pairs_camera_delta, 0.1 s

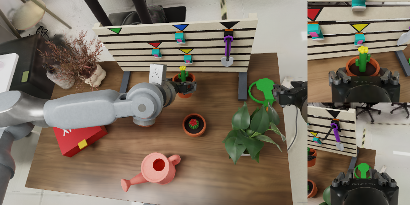R 335 -46 588, 15 -30 94, 97 -16 -21, 39. L 112 -78 828, 46 -26 85, 89 17 -43, 82. Camera 857, -26 -38 -89

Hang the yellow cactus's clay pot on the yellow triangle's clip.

R: position x=+0 y=+0 z=+0 rotation rx=+0.0 ry=+0.1 rz=+0.0 grip=+1 | L: position x=+5 y=-9 z=+2 rotation rx=-0.5 ry=-0.5 rz=-0.7 grip=-41
